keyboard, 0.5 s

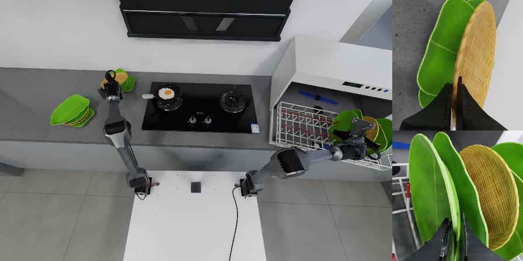R 741 664 350, 68 49 55, 72 -30 -63, 7. L -491 759 727, -34 65 68, -33 -76 56, 5. Camera 865, 1 88 48, 100 -1 0

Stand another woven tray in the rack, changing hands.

R> x7 L> a2 s1 x5
